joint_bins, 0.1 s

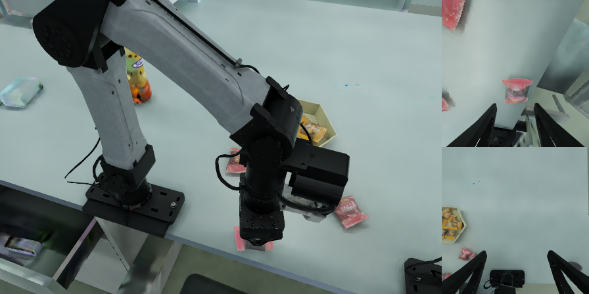R joints -12 76 97 -85 -5 -12, 271 -353 307, 45 1 -89, 2 -100 0, 95. L joints -92 91 56 -56 0 -19, -7 53 55, 0 1 -100, -96 -29 -1, 59. Camera -279 25 551, 64 22 -73, 32 -95 -1

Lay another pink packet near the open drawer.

128 128 128 128 128 128 255 128 129 125 132 128 129 160
